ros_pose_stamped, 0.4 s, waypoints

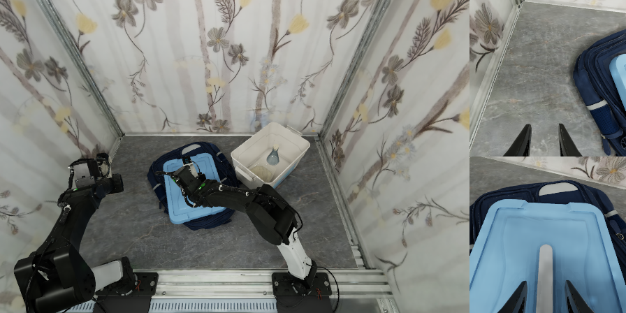R 369 111 118, 75 25 -61, 33 -94 2, 40. L 327 401 162, 68 13 -72, 19 -98 1, 30. Camera -134 -64 880, 63 -1 -77, 0 -100 1
right_pose: {position: {x: 0.3690, y: 0.1109, z: 0.1179}, orientation: {x: -0.885, y: -0.157, z: -0.434, w: 0.066}}
right_gripper: {position: 0.0399}
left_pose: {position: {x: 0.3271, y: 0.4008, z: 0.1619}, orientation: {x: -0.922, y: -0.090, z: -0.374, w: 0.033}}
left_gripper: {position: 0.0302}

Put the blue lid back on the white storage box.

right_pose: {position: {x: 0.3690, y: 0.1132, z: 0.0748}, orientation: {x: -0.880, y: -0.137, z: -0.450, w: 0.064}}
right_gripper: {position: 0.0396}
left_pose: {position: {x: 0.3273, y: 0.4006, z: 0.1622}, orientation: {x: -0.922, y: -0.089, z: -0.374, w: 0.033}}
left_gripper: {position: 0.0300}
